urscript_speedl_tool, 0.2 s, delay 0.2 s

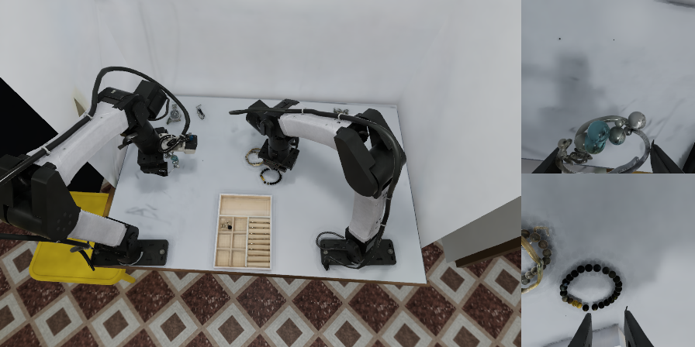R 51 816 436, 2 100 -1, 91 -3 -41, 24. L -263 740 417, 10 99 0, 12 -1 -99, 68. Camera 872, 0 89 46, 100 0 0

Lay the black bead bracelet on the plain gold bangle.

speedl(in_tool([0.000, -0.001, -0.002, 0.02, 0.01, -0.02]), a=5) # right
rq_move(190) # right
speedl(in_tool([0.000, 0.000, 0.000, 0.00, 0.00, 0.00]), a=5) # left
rq_move(81) # left
